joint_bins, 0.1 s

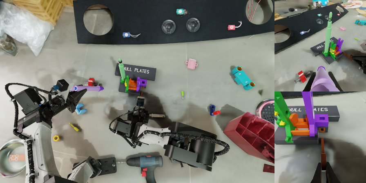R joints 63 105 43 -11 59 71, 265 -25 43, 83 -25 -50, -29 -96 0, 8. L joints 25 78 54 -35 66 56, 325 211 224, 57 -74 -35, -79 -61 0, 22. Camera 87 17 829, 30 -5 -95, -15 -99 0

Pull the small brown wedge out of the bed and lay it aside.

127 125 128 125 125 125 0 128 126 128 125 128 127 0
